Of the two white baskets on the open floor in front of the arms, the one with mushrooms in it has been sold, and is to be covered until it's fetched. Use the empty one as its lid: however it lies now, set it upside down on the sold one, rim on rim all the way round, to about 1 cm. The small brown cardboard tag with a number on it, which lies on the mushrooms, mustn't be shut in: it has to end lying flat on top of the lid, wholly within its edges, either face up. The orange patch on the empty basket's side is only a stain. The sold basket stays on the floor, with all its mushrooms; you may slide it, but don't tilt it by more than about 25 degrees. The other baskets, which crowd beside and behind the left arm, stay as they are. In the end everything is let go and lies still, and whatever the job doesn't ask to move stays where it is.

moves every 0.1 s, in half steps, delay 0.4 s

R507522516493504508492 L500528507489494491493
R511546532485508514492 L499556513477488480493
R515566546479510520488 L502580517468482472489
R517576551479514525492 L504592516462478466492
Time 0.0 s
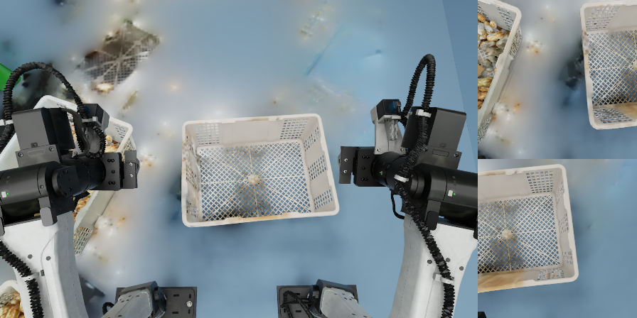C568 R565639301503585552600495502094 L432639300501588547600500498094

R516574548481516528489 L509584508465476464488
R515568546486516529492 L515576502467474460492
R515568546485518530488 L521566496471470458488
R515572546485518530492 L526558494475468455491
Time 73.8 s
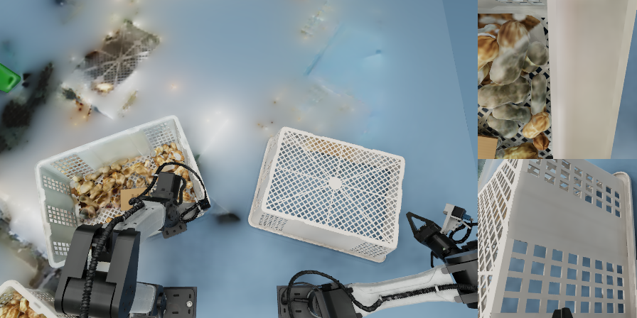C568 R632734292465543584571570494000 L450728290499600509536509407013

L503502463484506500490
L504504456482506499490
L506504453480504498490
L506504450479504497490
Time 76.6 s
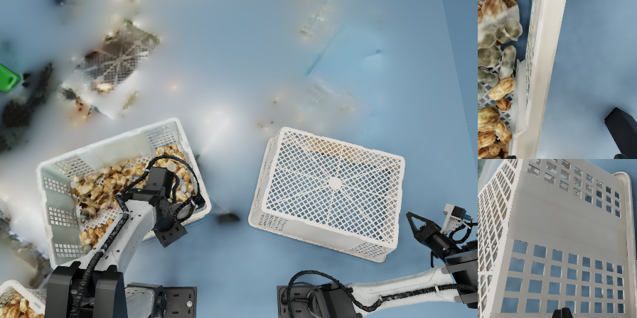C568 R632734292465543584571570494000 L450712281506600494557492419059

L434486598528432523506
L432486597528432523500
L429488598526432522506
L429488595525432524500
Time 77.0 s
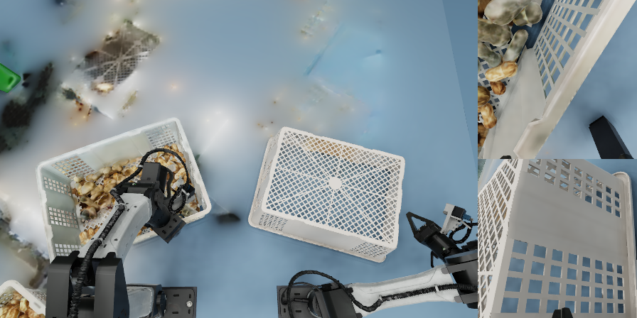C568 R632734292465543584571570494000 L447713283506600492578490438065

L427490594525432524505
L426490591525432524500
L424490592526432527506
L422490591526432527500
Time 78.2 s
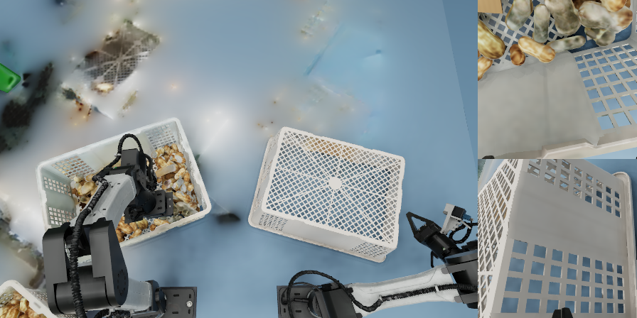C568 R632734292465543584571570494000 L436714289507599489598495517085

L409498581521432531500
L408498583521432531500
L405498581521432531500
L404498583521432531500
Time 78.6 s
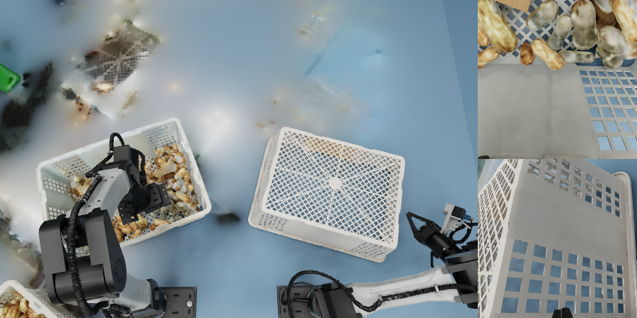C568 R632734292465543584571570494000 L432715291508599489590498544090

L403498580520432533500
L401498579520432533500
L400500576520432533500
L399500575520432533500
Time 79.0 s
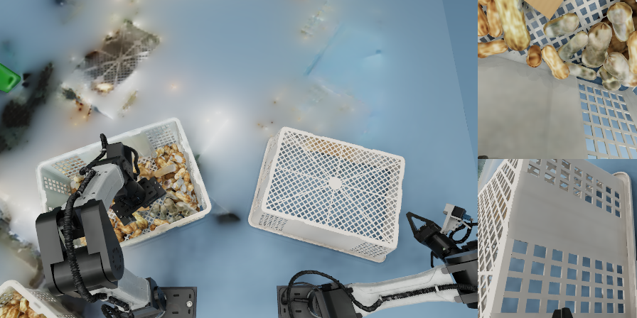C568 R632734292465543584571570494000 L430716293509599488577501564091

L398500577520432533500
L395500578519432534500
L396500576519434534500
L398500573519440534500
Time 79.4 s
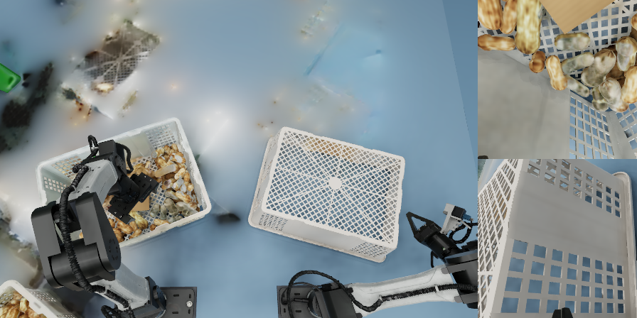C568 R632734292465543584571570494000 L426717295510599488553505585091

L400500569519448534500
L401500567519452534500
L401500567519454534500
L401500567519456534500
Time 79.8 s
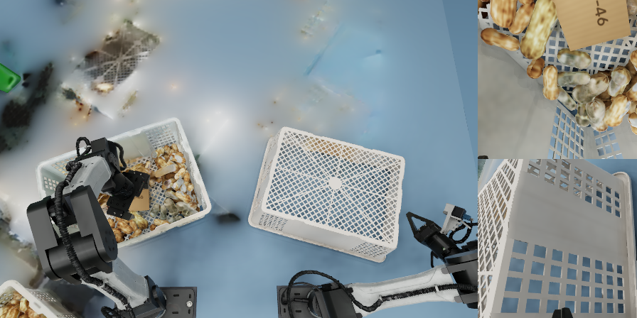C568 R632734292465543584571570494000 L423718297512599488528508596091

L402498566519460534500
L407498564519468534500
L412496560519476534500
L413496558519482534500
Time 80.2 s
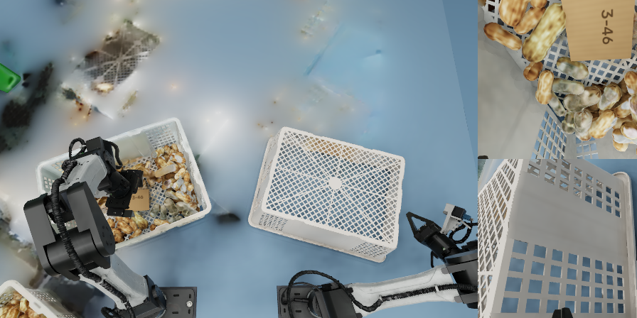C568 R632734292465543584571570494000 L421719298512599489512510599091

L414496557520486533500
L414496557520488533500
L414496557519488534500
L421496553518490533500
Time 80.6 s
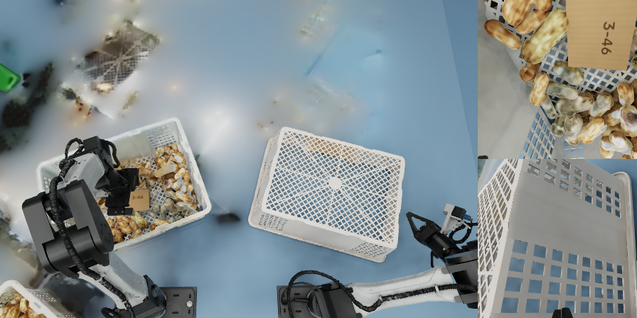C568 R632734292465543584571570494000 L420719299513599489501511599091

L436500542515494530500
L450502531510498527500
L461502519508500523500
L469502514504500516500
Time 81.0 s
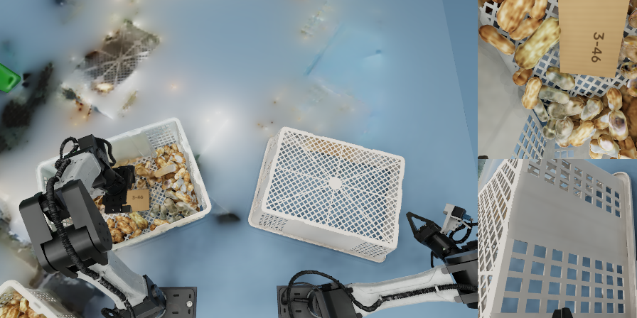C568 R632734292465543584571570494000 L417719301512599492496508600091

L479500509503502511500
L489500503500502507500
L495500501
hold
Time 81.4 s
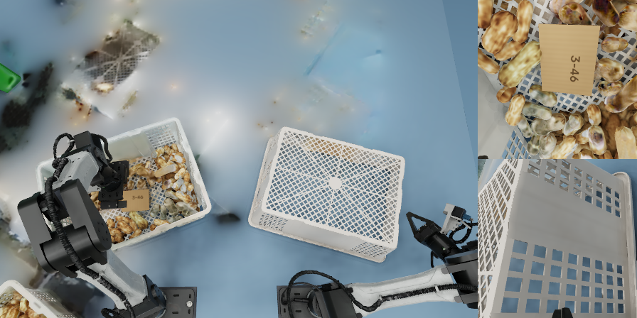C568 R632734292465543584571570494000 L412719305505600497494503600091

hold
L504500500
L504500500
hold
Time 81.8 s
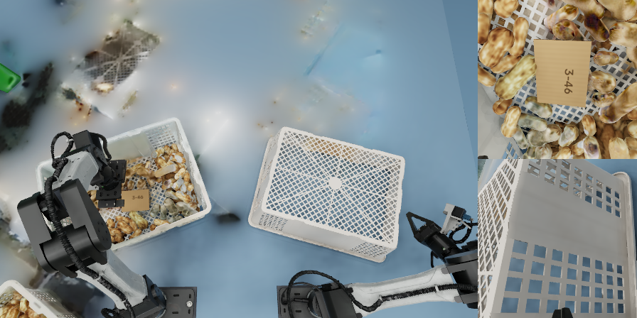C568 R632734292465543584571570494000 L409719306499600498493502600091

L504500500
L504500500
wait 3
L509528501505500499500
L516558505513500498500
L521576503515498497500
L530590496518498497500
L533590503524498498500
L531572511526498499500
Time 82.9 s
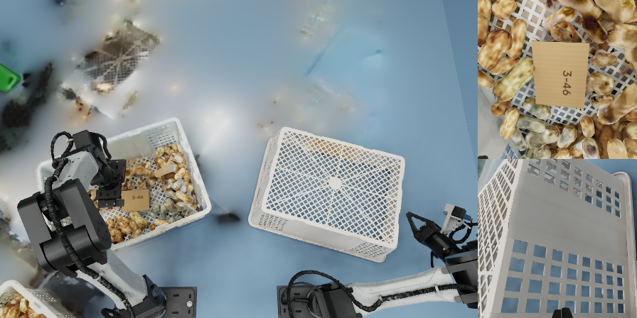C568 R632734292465543584571570494000 L409720306498600500493500600091

L529570517525498496500
L524566523525498496500
L521552519521498496500
L519548515515498497500
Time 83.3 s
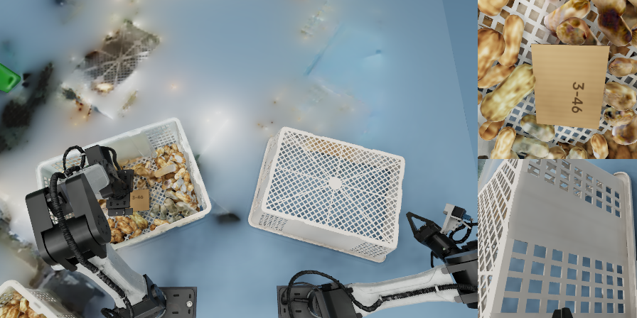C568 R632734292465543584571570494000 L412734303497600503494496600091

L516542516514498496500
L515538513511498497500
L517534507507498495500
L517528507506498494500
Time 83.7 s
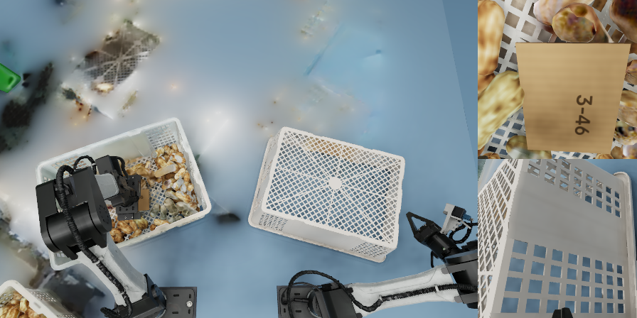C568 R632734292465543584571570494000 L414744304497599510494490599091

L515520506506498494500
L516514505506498494500
L516508505506498494500
L518510497501498494500
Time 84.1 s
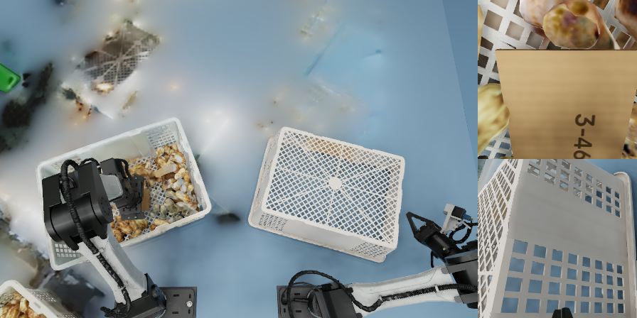C568 R632734292465543584571570494000 L414750305497599512494487599091

L520514493500498493500
L520518489500498493500
L523520484498498492500
L523522484498498492500
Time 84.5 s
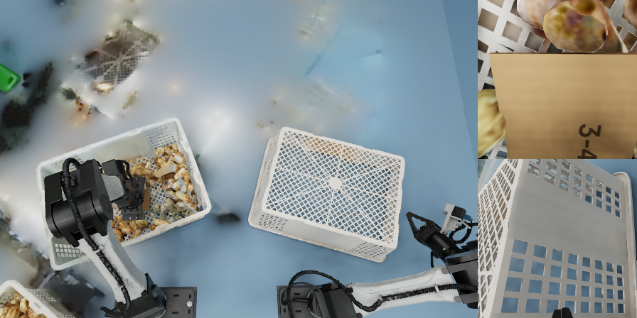C568 R632734292465543584571570494000 L414752305497599513494487599091

L523522484498498492492
L523522484498498492492
L524522482496498491495
L524520479495498493500
L524520479495498493500
L524520479495498493500
L524520479495498493490
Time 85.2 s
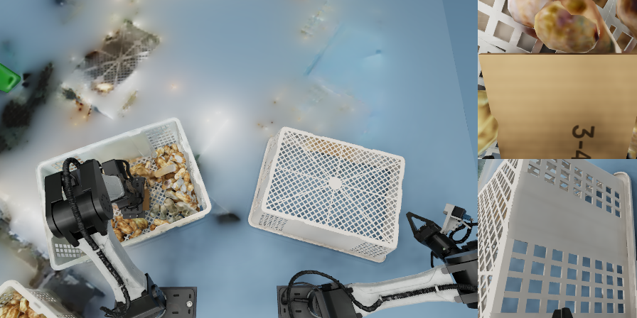C568 R632734292465543584571570494000 L414752306497599514494485599084

L524520479495498493491
L523520476493498492495
L526520471492498491500
L526520471492498491500
L526520471492498491500
L525520473492498491491
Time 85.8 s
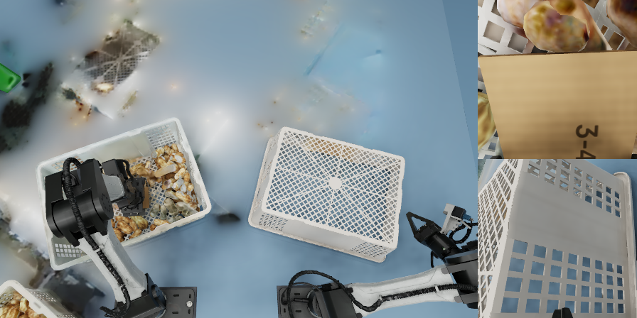C568 R632734292465543584571570494000 L414752307497599516494484598075

L525520473492498491491
L525520468489498491495
L525520468489498491500
L525520468489498491495
L525520468489500491505
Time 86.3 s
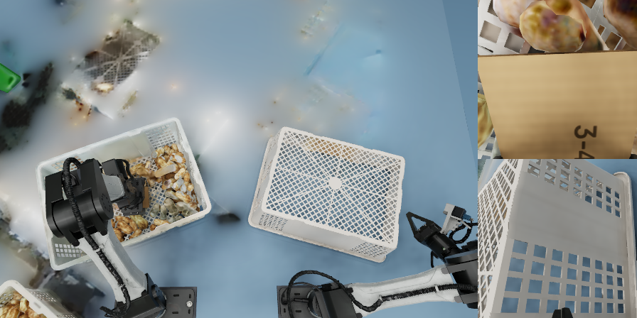C568 R632734292465543584571570494000 L414752308497599517494483598071

L525520468489500491500
L525520468489498491500
L525520468489498491500
L525520468489500491500
L525520468489500491500
L525520468489500491500
L525520468489500491500
L517488475494500494500
L508454486498500496500
L507418483499502497500
L505384487501504498500
L523364497503516499500
L544368496497528498500
L567400497490540497500
L582420510490548497500
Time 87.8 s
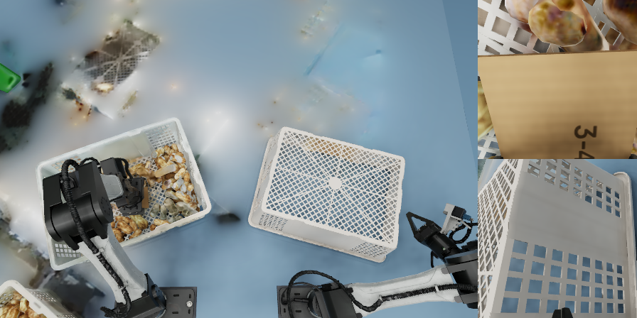C568 R632734292465543584571570494000 L414747307497599516494484598071

L588436516490552497500
L586438515492552498500
L559448509495538497500
L559448509498538496500
